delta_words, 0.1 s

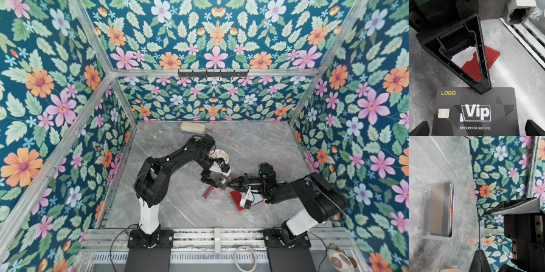R 120 787 319, -99 14 0, -14 -99 9, 1. L 75 774 350, 63 69 -36, -51 1 -86, 94. Camera 911, 0 78 62, 100 0 0

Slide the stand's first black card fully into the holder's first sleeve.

R right 0 tipaway 0 close 1 L left 2 down 9 away 3 tipnear 1 open 1
